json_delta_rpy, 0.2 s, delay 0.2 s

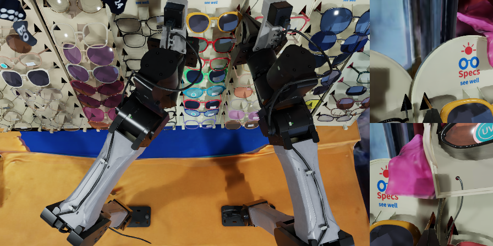R 425 -124 508, 97 24 4, 24 -97 -6, 0. L 418 16 512, 98 -20 4, -20 -98 -2, 0. Camera 48 18 903, 33 -2 -94, -1 -100 2

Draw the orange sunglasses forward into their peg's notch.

{"right": {"position": {"x": 0.2, "y": 2.2, "z": -2.7}, "rotation": {"roll": -0.5, "pitch": -0.3, "yaw": 0.1}}, "left": {"position": {"x": 1.2, "y": -0.7, "z": -1.0}, "rotation": {"roll": 0.3, "pitch": -0.1, "yaw": -0.7}}}
